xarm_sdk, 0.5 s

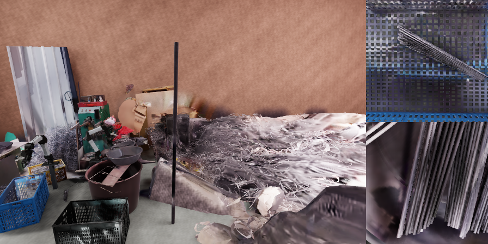R 77 -514 655, 13 -31 -94, -84 -55 6, 94. L -363 404 561, -14 38 -92, 96 26 -3, 95. Camera -2707 -1062 1608, 95 -19 -24, -19 -98 0
right.set_servo_cartesian([76.8, -514.2, 655.4, 176.1, -19.3, -55.5])
right.set_gripper_position(845)
left.set_servo_cartesian([-362.9, 403.7, 560.8, -177.9, -23.5, 104.5])
left.set_gripper_position(850)

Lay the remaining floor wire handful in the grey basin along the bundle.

right.set_servo_cartesian([95.5, -461.6, 644.0, 174.0, -19.6, -43.8])
right.set_gripper_position(848)
